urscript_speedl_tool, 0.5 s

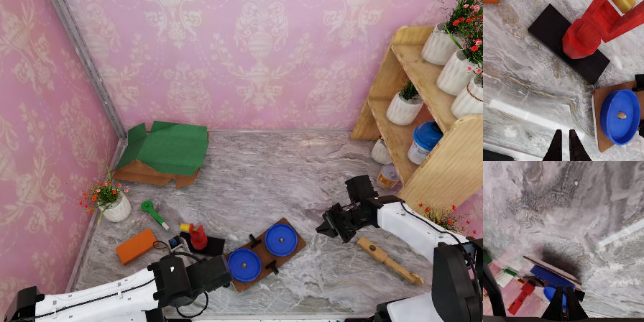R 238 819 385, -54 83 15, 48 45 -76, 5. L -117 795 244, 1 89 45, 86 -24 44, 9. Camera 891, 0 78 62, 100 0 0

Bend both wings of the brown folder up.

speedl(in_tool([0.003, -0.019, 0.061, 0.05, -0.19, -0.57]), a=5) # right
rq_move(248) # right
speedl(in_tool([-0.072, 0.021, 0.073, -0.42, 0.01, -0.17]), a=5) # left
rq_move(255) # left
